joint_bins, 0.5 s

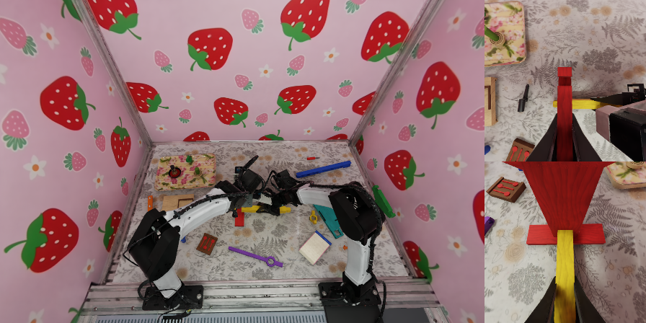R joints 29 115 64 -13 -37 -49, 323 -11 29, 2 70 -72, 100 -5 -1, 22. L joints -44 97 72 -41 -20 -37, 324 74 131, 52 -3 -86, -4 -100 1, 16. Camera -107 71 893, 63 -1 -78, -2 -100 0

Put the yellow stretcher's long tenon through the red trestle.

128 128 127 130 128 129 137 128 128 129 127 128 128 0
